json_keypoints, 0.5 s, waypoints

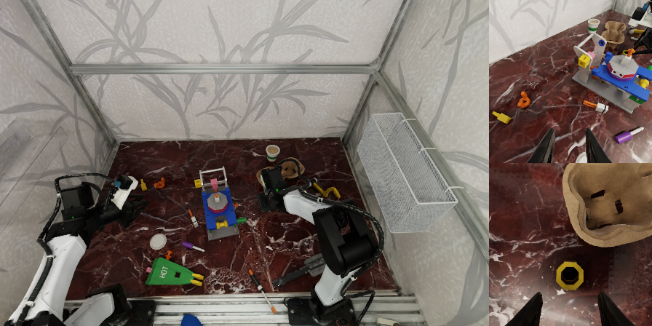R 371 -168 52, 48 12 -87, 26 -96 1, 57. L 286 251 203, 66 -56 -50, -65 -76 0, 31. Camera -121 -72 892, 63 0 -78, -1 -100 0
{"right": {"points": [313.9, -182.5, 156.5, 361.1, -130.8, 51.6, 381.5, -205.3, 52.6]}, "left": {"points": [206.5, 318.7, 262.9, 269.0, 231.7, 203.1, 302.3, 270.5, 203.2]}}

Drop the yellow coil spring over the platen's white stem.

{"right": {"points": [329.2, -177.9, 131.1, 377.2, -126.5, 26.7, 396.1, -200.6, 26.9]}, "left": {"points": [206.6, 318.7, 263.0, 268.9, 231.6, 203.2, 302.5, 270.7, 203.3]}}
